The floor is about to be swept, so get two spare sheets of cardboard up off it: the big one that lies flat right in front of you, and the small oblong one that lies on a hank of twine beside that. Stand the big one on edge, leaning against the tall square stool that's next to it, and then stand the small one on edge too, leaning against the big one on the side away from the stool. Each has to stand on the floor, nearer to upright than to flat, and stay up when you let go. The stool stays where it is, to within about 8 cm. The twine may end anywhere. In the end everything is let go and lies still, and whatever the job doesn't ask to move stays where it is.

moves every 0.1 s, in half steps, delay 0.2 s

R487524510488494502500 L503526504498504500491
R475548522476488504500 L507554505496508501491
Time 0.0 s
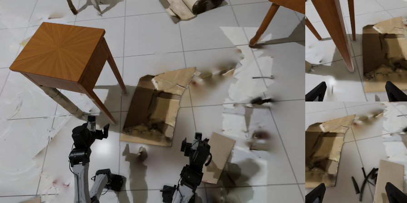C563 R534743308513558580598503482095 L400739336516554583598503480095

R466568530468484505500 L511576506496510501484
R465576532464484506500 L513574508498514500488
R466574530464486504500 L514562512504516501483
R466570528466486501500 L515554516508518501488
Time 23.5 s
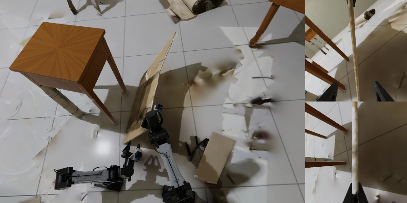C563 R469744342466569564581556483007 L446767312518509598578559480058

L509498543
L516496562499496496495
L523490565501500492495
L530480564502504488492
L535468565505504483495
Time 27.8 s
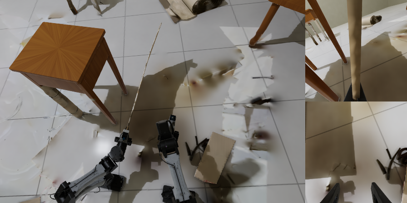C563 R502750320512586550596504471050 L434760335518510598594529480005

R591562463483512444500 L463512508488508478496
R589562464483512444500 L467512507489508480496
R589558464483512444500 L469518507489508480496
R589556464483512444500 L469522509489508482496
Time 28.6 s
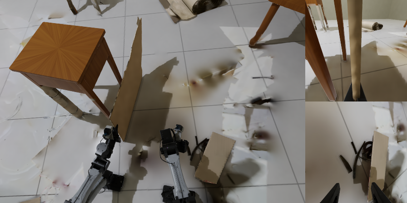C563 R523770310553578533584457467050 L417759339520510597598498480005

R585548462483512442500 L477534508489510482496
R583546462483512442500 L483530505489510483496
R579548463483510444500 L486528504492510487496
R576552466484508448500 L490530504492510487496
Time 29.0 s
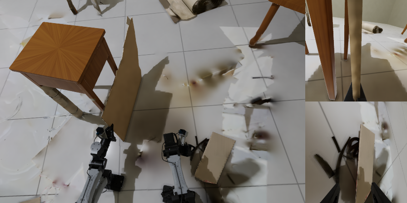C563 R534779304570567525571438467050 L410759341521509597597485480005

R562556472487506459500 L493530505492510489496
R547552480491504469500 L497530505493510491496
R537544488495502479500 L494530503493508491496
R525528490495502483500 L498528500493506493496
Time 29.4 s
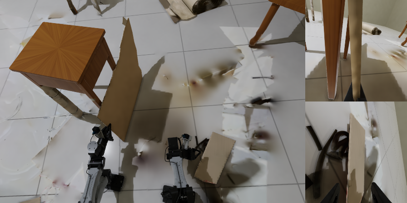C563 R544789300582555519558424469050 L406760342523509597595478479005

R522524488494502485500 L502528500493504497496
R520526485492502487500 L504528499491502497496
R521532476490504487500 L502528500492502499496
R518532475488504488500 L502528500492502499496
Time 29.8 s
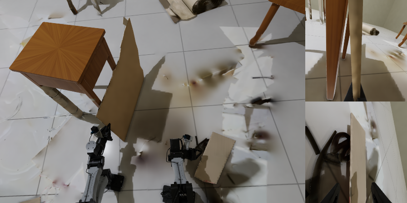C563 R546793301583551521556423468050 L405760342525508596594475477005

R516528475488504490500 L502530502492502499496
R516526475488504490500 L502526500492502501496
R516528473488504490500 L502524500492502501496
R514530473488504490500 L502524500492502501496
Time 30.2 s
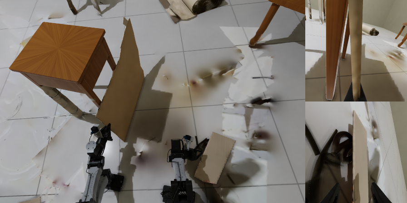C563 R547796301584551521555423468050 L405761342526508596594474477005

R512526472488504490500 L502524500492500501496
R512518472489504492500 L502522498492500501496
R512512472489504492500 L502522498492500501496
R510512472489506492500 L500522498492500501496
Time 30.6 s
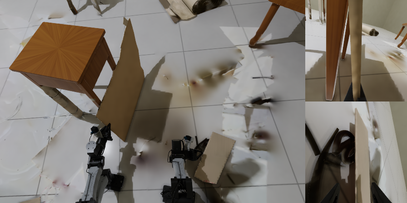C563 R548799301584550521555423468050 L405761342526507596594474477005

R509512470487504492500 L502522498492500501496
R507512470487504492500 L502522498492500501496
R508512472489504492500 L500522498492500501496
R507506481491504493500 L500522498492500501496
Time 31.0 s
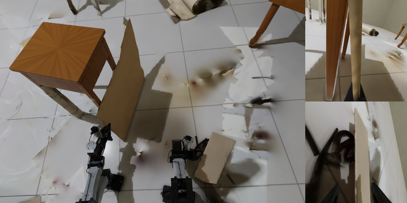C563 R549799301584550521554422468050 L405761342526507596594474477005

R504502489495504495500 L500522498492500501496
R503498495 L502522498492500501496
L500522498492500501496
L500522498492500501496
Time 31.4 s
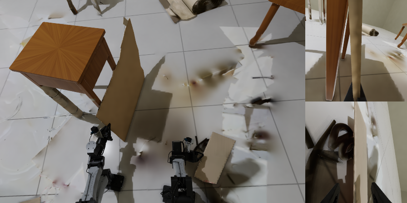C563 R549800298586548517551419471050 L405761342526507596594474477005

L500522498492500501496
L502522498492500501496
L502522498492500501496
R519512491495500493493 L500522498492500501516
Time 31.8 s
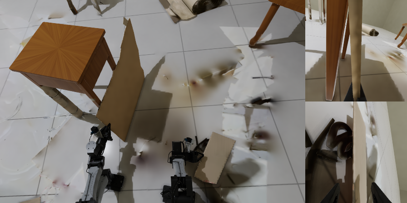C563 R550800297587547517550418471050 L405761342526507596594474477005

R537524478489498483493 L500522498492500501516
R552536468482498475489 L500518500492500501534
R554534471481496471492 L499472504509500503523
R536508500494494477500 L495446507519498505512
